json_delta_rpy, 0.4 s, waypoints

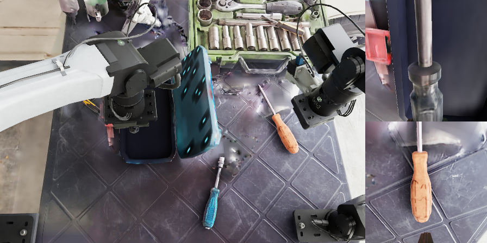R 226 -311 101, -1 0 -100, 32 -95 0, 0. L 226 73 89, -2 3 -100, 9 -99 -3, 22. Camera -2 0 704, 35 -6 -94, -2 -100 5

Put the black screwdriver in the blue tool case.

{"right": {"position": {"x": 0.0, "y": 0.2, "z": 0.0}, "rotation": {"roll": 0.0, "pitch": 0.0, "yaw": 0.1}}, "left": {"position": {"x": -24.9, "y": -78.7, "z": 13.5}, "rotation": {"roll": -1.4, "pitch": -1.0, "yaw": -4.1}, "grip": 0.00}}
